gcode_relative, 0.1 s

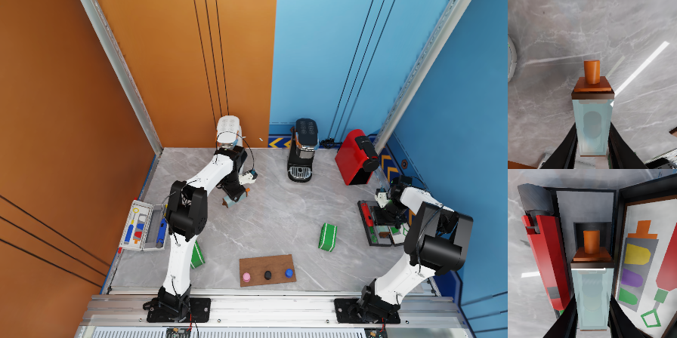R 300 -451 37, 8 -10 -99, -4 -99 10, 36. L 402 150 71, 0 -1 -100, -82 -58 0, 37. Camera -123 59 877, 64 1 -76, 1 -100 0

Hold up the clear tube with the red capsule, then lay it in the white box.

T1 G91 G1 X-0.5 Y-0.5 Z-0.2 A0.2 B0.1 C-0.1 S48.0
T2 G91 G1 X-3.3 Y-1.9 Z8.3 A-1.3 B-0.2 C-1.1 S0.0
